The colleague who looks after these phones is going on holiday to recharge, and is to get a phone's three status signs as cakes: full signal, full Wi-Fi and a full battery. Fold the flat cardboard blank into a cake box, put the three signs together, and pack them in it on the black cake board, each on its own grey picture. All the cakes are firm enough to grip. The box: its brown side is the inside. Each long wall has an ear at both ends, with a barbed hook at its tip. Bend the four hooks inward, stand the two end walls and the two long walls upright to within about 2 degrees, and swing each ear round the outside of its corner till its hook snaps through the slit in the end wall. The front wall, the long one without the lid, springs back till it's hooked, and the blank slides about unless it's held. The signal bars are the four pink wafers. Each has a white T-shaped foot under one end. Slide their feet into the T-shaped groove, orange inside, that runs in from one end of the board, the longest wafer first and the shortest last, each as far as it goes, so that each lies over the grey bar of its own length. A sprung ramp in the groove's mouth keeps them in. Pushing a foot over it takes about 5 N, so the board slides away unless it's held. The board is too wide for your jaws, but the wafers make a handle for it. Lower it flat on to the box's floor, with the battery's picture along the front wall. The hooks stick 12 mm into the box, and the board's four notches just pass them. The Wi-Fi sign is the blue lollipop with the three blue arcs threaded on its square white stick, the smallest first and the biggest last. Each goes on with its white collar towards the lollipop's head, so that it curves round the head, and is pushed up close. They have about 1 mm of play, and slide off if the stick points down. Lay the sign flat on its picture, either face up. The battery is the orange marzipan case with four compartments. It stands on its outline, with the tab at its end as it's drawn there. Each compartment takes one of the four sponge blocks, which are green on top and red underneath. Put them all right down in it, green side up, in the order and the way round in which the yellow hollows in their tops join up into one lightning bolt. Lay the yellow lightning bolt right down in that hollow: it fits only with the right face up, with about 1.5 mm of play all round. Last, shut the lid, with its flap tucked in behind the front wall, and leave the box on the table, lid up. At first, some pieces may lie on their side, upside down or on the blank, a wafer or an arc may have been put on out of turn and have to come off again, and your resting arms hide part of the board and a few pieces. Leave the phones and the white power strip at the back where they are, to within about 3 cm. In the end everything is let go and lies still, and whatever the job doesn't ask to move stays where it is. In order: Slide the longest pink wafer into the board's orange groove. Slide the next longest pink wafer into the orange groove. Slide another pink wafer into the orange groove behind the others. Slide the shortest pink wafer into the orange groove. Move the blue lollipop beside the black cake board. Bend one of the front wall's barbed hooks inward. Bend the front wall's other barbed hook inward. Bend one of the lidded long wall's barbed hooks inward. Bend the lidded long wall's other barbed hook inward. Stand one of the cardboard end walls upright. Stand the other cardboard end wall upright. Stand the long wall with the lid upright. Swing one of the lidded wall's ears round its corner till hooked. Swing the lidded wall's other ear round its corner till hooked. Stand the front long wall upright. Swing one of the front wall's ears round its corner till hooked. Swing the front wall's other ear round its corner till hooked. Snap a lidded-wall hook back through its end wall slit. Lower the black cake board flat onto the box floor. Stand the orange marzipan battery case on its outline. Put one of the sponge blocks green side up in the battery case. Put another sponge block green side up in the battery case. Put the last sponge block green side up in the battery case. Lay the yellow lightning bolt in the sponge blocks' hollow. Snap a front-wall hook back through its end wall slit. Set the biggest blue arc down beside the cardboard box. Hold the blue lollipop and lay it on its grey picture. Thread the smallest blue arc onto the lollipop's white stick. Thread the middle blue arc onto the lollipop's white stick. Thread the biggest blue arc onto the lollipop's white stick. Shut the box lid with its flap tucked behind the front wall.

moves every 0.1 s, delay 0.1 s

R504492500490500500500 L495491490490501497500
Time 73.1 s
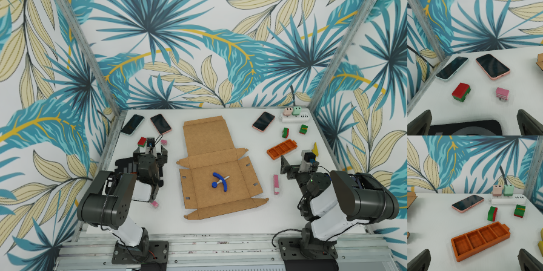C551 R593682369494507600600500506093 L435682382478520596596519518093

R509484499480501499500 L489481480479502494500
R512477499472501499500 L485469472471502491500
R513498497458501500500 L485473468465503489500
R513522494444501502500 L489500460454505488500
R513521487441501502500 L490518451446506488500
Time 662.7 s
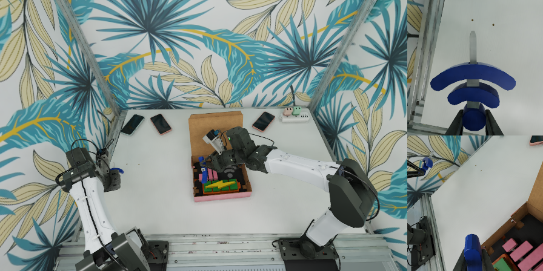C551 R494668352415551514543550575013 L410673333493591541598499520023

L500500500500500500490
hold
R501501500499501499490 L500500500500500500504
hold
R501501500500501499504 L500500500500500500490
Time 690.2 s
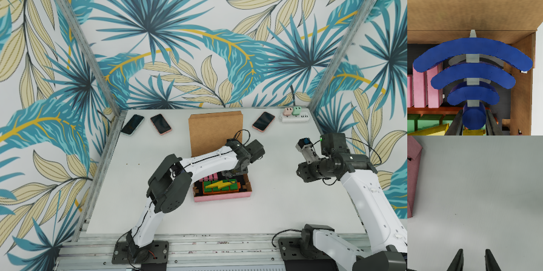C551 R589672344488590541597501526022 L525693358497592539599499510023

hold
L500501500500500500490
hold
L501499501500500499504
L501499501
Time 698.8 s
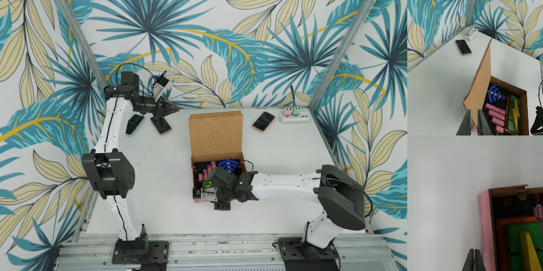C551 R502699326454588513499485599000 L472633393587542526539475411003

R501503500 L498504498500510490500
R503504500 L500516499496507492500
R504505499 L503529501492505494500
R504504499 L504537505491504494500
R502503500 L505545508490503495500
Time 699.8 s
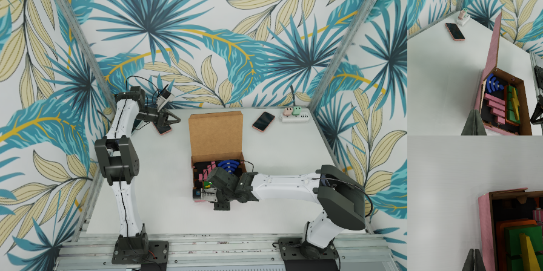C551 R502700326453588513498485599000 L471657397590542512531459414000

L504535508494501498500
L503521505496500497500
L502508503499500496500
L503502501500500496500
L503502500499501496500
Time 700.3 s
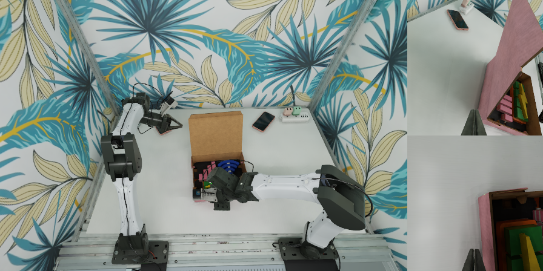C551 R502700326453588513498485599000 L472667399589545509531456416000

L503501499499501496500
L503500499499501496500
L503500499499501496500
L503500499499501496500
L502500500499500497500
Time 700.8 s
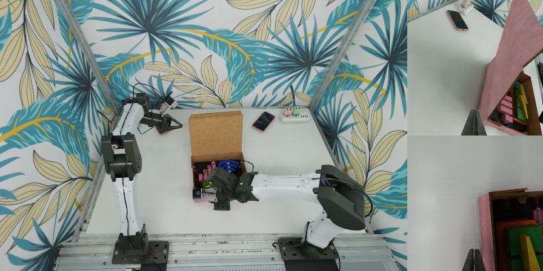C551 R502700326453588513498485599000 L472667399589544509531455416000

hold
hold
hold
hold
hold
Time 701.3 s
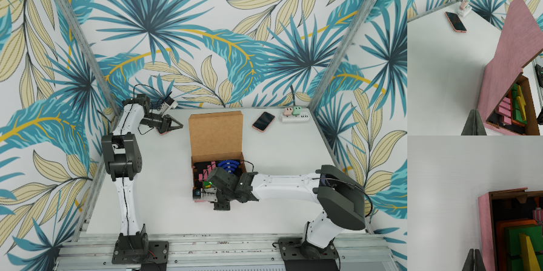C551 R502700326453588513498485599000 L473667399590542509530454416000

hold
R500505503 L510504500
R500510506500501500500 L521507500500501500500
R500514509 L530508500
R499514510500501501500 L532501503504501500500
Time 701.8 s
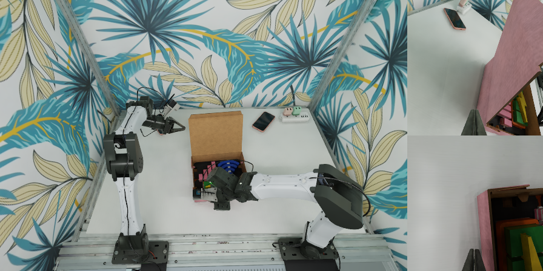C551 R502702327454588513499485599000 L477672399591542506529451418000

R497507507 L524492497505500500500
R495501504 L516481491506498501500
R495497502 L508467479507498501500
R495496502 L503458471509498501500
R496496502 L500460467509498501500
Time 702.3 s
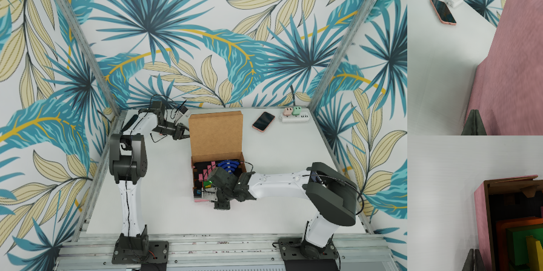C551 R503706328455588512500487599000 L486675392591541503526448419000

R496497503 L501466463507498501500
R496497503 L503475460505499501500
R497497503 L505481458504500501500
R498492485 L506487459504500501500
R500487467 L507491460503500501500
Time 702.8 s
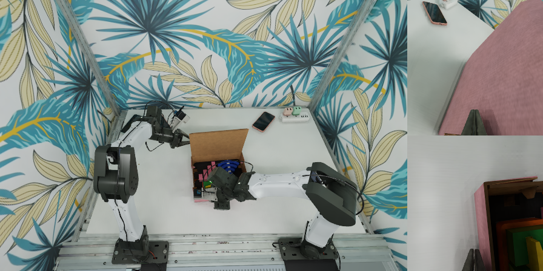C551 R502706328454588512499487599000 L486669377591542507528452417000

R503481457 L506496463503500502500
R507475456 L506500465503500503500
R514471471496505500500 L505507468502500506500
R522472482491506497500 L504512470502499508500
R529471490488505495500 L503517472501499510500
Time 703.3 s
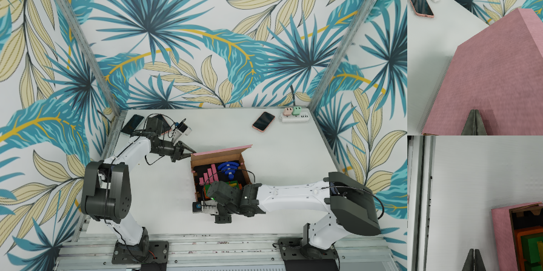C551 R502698314450586511496485599000 L489670363590542506528453416000

R530467494486504495500 L501521473501499512500
R528462495485503497500 L500525476501498513500
R528461493484501498500 L499529477500498514500
R529463489483499497500 L498532480500497514500
R530464487483498496500 L497535482499497515500
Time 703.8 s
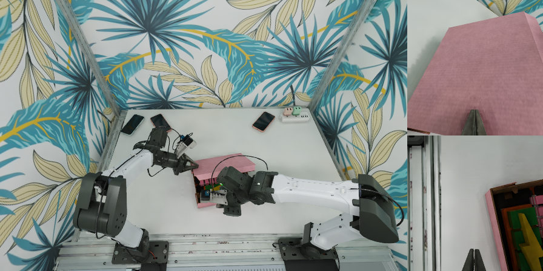C551 R510685316452588503502498600000 L491678352586550505530456415000

R523474486487497497500 L496527488499497513500
R517484485490497497500 L495518494500497510500
R513493485493497497500 L496499502501498509500
R509494488495498498500 L497486506501499509500
R505492498497499499500 L507492525504508515500
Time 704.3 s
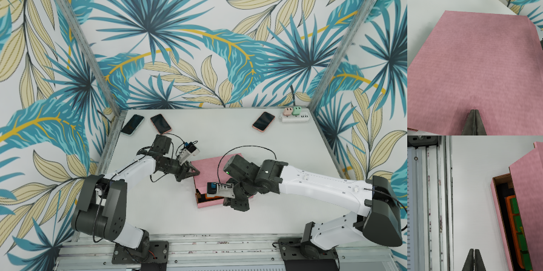C551 R515679315454589493501509600000 L492683349583556504533457416000

R504492507 L516500546509516520500
R502493515 L522513560512522524500
R501497519 L520522558512525526500
R501500518498498498500 L517522555513526527500
R501499517498498499500 L516519554513528527500
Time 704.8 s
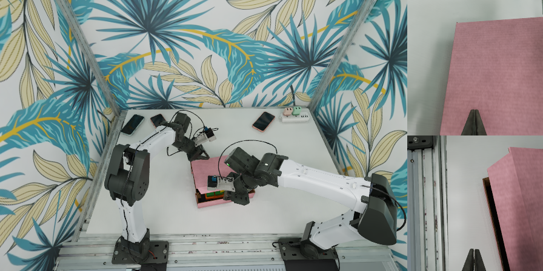C551 R515678319453588493502509600000 L501684367572569494523467408000

R501498510498498499500 L508522540510523524500
R501498502498498499500 L499527524507519521500
R501499496497498499500 L488534504502512517500
R502499495497498499500 L485535499501507512500
R502499496497499499500 L487536498501504509500
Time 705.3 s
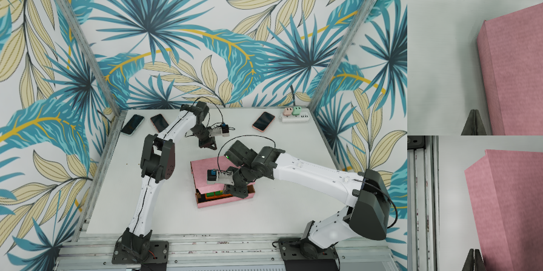C551 R515678325454588493502509600000 L510694386553584486503482402000

R501499496497499499500 L490537501502502506500
R501500497 L493526506504501505500
R501500497 L495516507505501504500
R501500498 L496507509505501503500
L495503507504501503500
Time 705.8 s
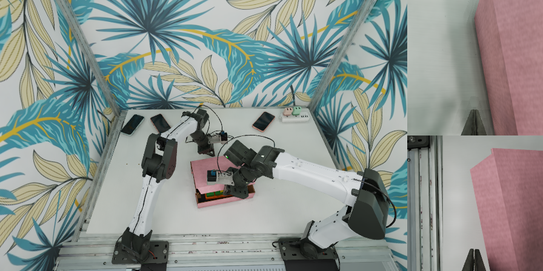C551 R515677324455588490500511599000 L508705384549586483501480402000

L495503505503501504500
L494503505503501504500
L495502504503501503500
L497501503502501502500
L498500503
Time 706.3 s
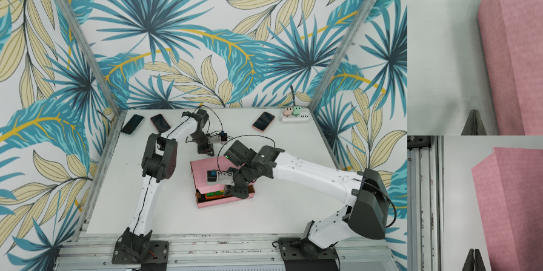C551 R515677324455589490500512599000 L508705385547587484501482402000

L499499502
hold
hold
hold
R506501503501494500500 L498499491500497500500
R511502505501488500500 L496499483499493500500
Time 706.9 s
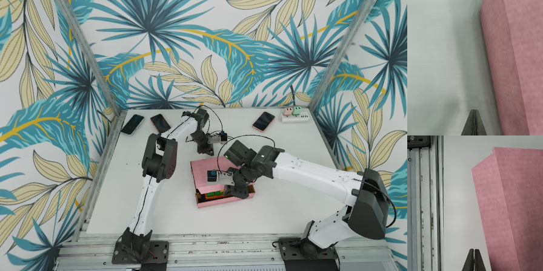C551 R515677324455589490500512599000 L507705386546588486500483401000

R510504507503489500500 L494498476499491500500
R506506507503492500500 L497485481503489498500
R502506506504495500500 L504477493507491496500
R500508509504497499500 L507477498506494496500
R499508513505499500500 L508482495501497497500
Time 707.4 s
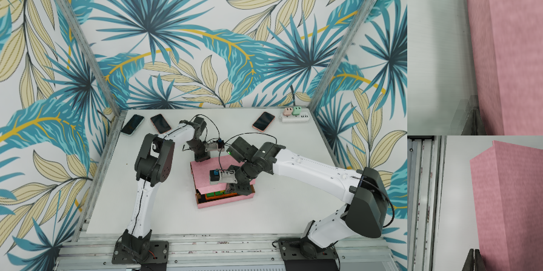C551 R517678326455588487491510599000 L504709377545588487509481402000

R498507517507500500500 L506488493499498498500
R497505520508501501500 L505489491498498498500
R497504523510502501500 L505489489497498498500
R496503527511502502500 L505489488497499498500
R495503528512502502500 L505490486496499498500
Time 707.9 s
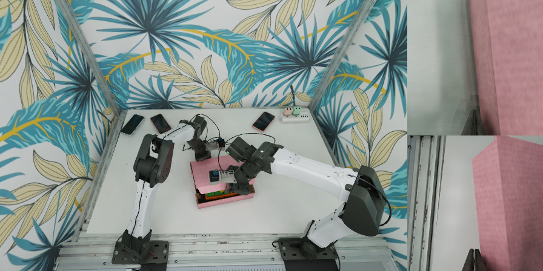C551 R517679326455589486489510599000 L504708378546588488510482402000

R494503529512502502500 L505490485495499498500
R495503528512502502500 L506490483495499498500
R495502528512503502500 L506490482494500498500
R495501527512503502500 L506491481493500498500
R496501523510502501500 L506491479493500498500
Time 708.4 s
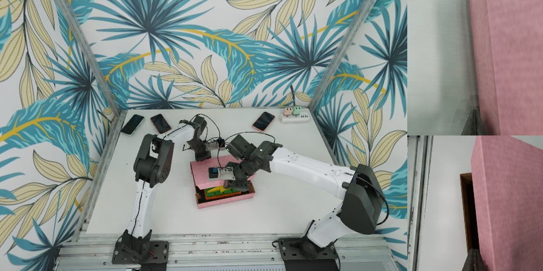C551 R516680331454588492490503599000 L504708378546588488510482402000

R496501522509502502500 L506491478492500498500
R496501522509502502500 L506491478492500498500
R496501522509502502500 L506491478492500498500
R498501512509502502500 L503489494497499498500
R501502502509502502500 L501487510501498498500
R512503496508501501500 L501471511501498498500
R523503491505501500500 L501458511502498498500
R532502486501501498500 L499452501501497498500
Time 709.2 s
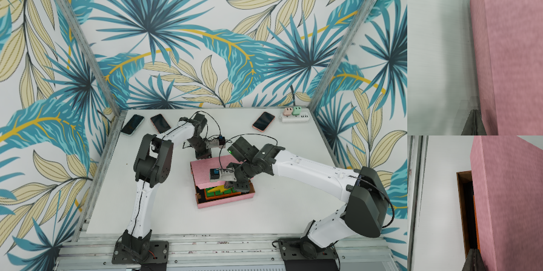C551 R518681332453588497491498600000 L505704379546588489510483402000

R537502481498499498500 L497450491500495499500
R540504478496498497500 L495447478503484499500
R541507473493497497500 L495442473508474498500
R529506475493497497500 L495442466512467498500
R517505479494497498500 L497445473516462497500
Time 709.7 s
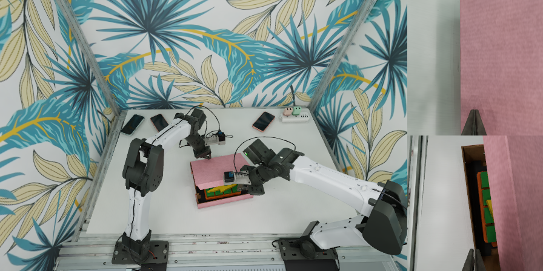C551 R530680329454589499493497600000 L503689369546589494523481404000

R508504483495497499500 L496451479517459497500
R506505484495498499500 L494455482516456497500
R505505485495498499500 L495464484514460497500
R505504485495498499500 L495471483512465497500
R504502488496499500500 L497486483509474497500
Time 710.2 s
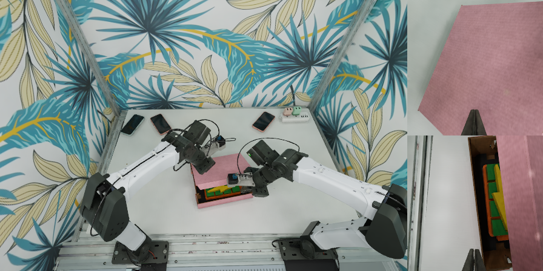C551 R532681328455589497491499600000 L502673352542588521554493416000

R503501492 L499497481507481498500
R501500495 L499499492507486498500
L499495504507489497500
L500490514508491495500
L500488516508492495500
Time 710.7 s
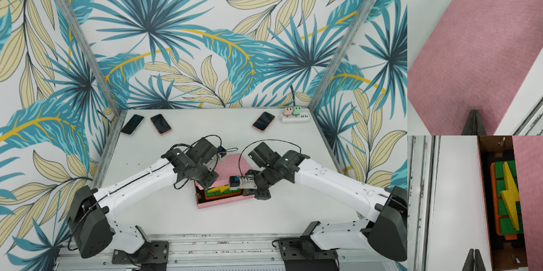C551 R534681324455589494491502600000 L503673340536589529567496426000

L500489514508494495500
L500489514507495496500
L500490512506496496500
L501493509505497497500
L500496506503498498500
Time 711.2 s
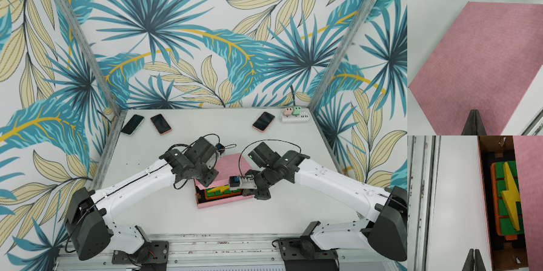C551 R534681324455589494490502600000 L503671343537586535571498429000

L500499502
hold
hold
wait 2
L501511492
L502521485
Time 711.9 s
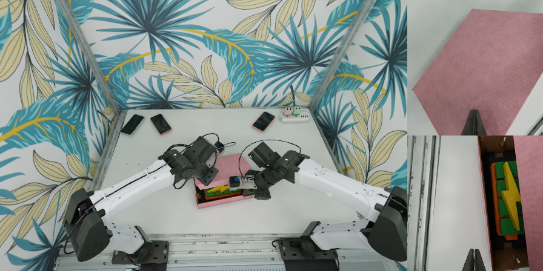C551 R534682324455589494490502600000 L503671344538584538572498430000

L503529480
L507529479500499500500
L508527483
L507531482
L506531484497501500500
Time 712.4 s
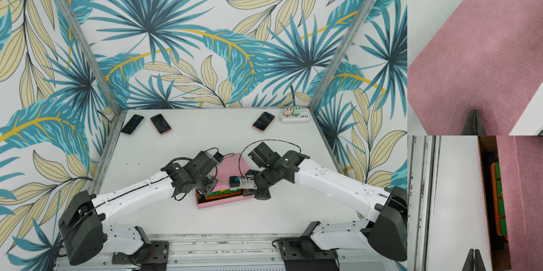C551 R534681324455589494490502600000 L503680339536584541574501433000

L505530485497502500500
L505527487497502501500
L505525488497502501500
L504525489496502501500
L503528490496503502500
